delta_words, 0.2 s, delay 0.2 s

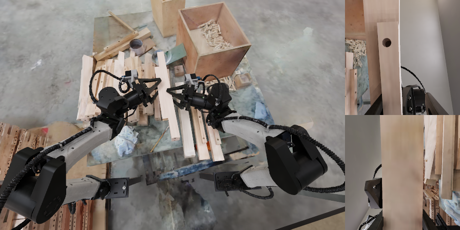R 0 506 284, -97 0 25, 0 100 -3, 40. L -42 482 309, 83 -3 56, -2 -100 -2, 49. Camera 735, 2 93 36, 100 -2 0

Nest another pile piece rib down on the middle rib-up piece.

R right 1 down 2 away 3 tipnear 1 tipright 2 close 40 L left 27 down 9 near 16 tipnear 1 tipleft 1 open 1
